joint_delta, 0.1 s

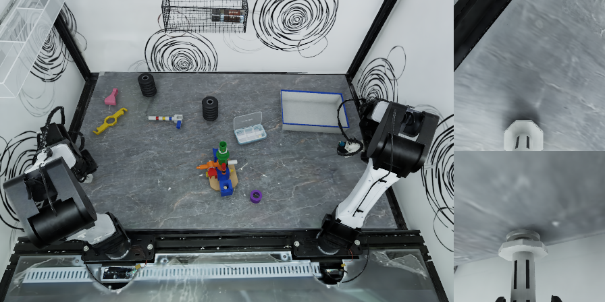R joints -26 110 69 -51 33 -86, 254 -532 57, -26 -48 -83, 87 -49 1, 32. L joints 31 77 37 -28 -3 -6, 234 454 60, 30 24 -92, 62 -79 0, 31. Camera -196 20 860, 53 -4 -85, -3 -100 3

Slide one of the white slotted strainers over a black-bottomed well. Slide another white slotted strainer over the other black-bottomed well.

R501502496503504502500 L499501498500498500501
